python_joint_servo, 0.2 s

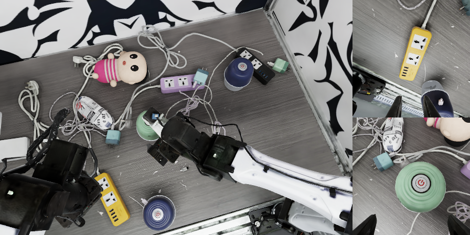R joints 46 92 59 -15 5 6, 312 -8 126, 53 43 -73, 61 -79 -2, 89. L joints -29 79 74 -85 2 -62, 189 198 174, -3 -1 -100, 56 -83 -1, 28. Camera 147 -4 772, 30 -9 -95, -26 -96 1
right.servo_j([0.801, 1.598, 1.027, -0.262, 0.085, 0.106])
right.gripper.move(0.089)
left.servo_j([-0.498, 1.383, 1.286, -1.477, 0.029, -1.077])
left.gripper.move(0.028)

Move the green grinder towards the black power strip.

right.servo_j([0.769, 1.615, 1.110, -0.289, 0.065, 0.046])
right.gripper.move(0.090)
